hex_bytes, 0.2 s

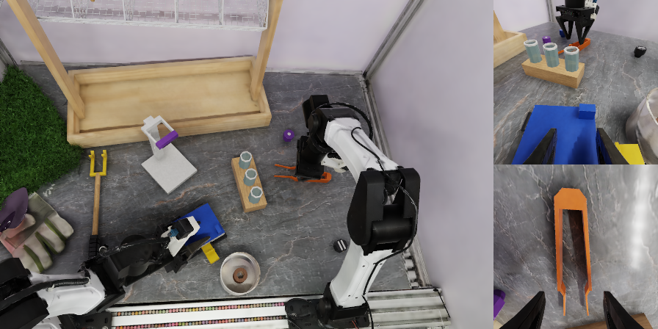R 253 816 387, -1 100 0, -12 0 -99, 58. L -24 780 189, 78 32 54, 57 0 -82, 36. Camera 865, 10 90 43, 99 -11 0

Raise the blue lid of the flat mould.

8008008008008008005A77DF82682B7D07F17F3999
